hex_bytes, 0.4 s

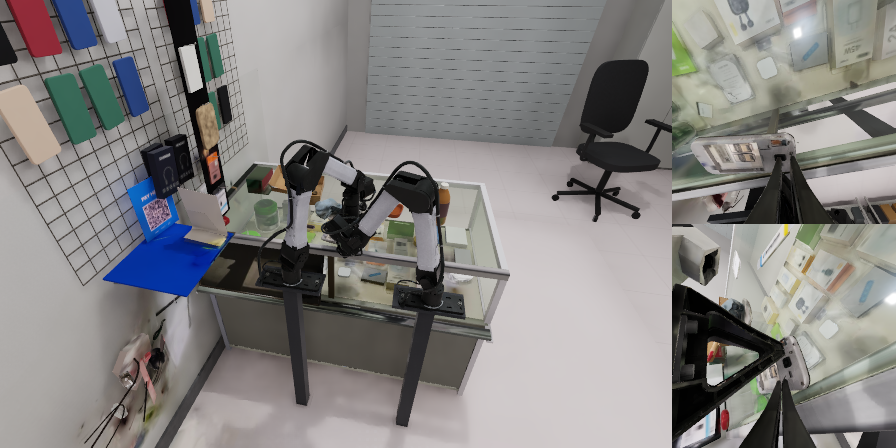R 29 817 1037, -7 58 81, 39 76 -51, 0. L 52 810 1069, -2 100 -1, 87 1 -49, 7. Camera 845, 0 58 81, 100 0 0

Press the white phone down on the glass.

7ED8528287CD81F7E0FFF7EC8118357EB8177FFEE5
